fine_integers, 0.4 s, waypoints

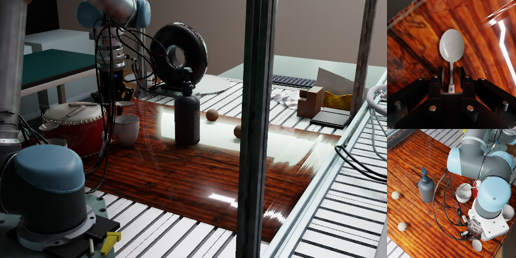R 546 298 15, -1 0 -100, 86 -51 -1, 30. Camera -516 -587 507, 81 45 -37, 49 -87 0
54613,29760,1456,-27219,-15599,61,3038

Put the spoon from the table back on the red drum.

54628,29766,1297,-27224,-15589,69,0
